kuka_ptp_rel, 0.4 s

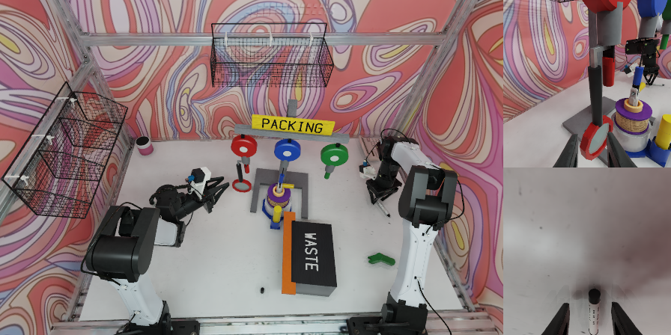R joints -12 138 113 -75 5 -31, 413 -404 20, -18 -6 -98, 34 -94 -1, 37. L joints -5 103 32 72 49 0, 388 143 175, 59 -81 1, -81 -59 0, 26. Camera -114 67 872, 63 -1 -78, -2 -100 0

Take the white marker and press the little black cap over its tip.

R: PTP_REL {A1 -0.05, A2 -0.22, A3 -0.75, A4 0.53, A5 0.11, A6 -0.03}
R: GRIP(38.1)
L: GRIP(26.3)
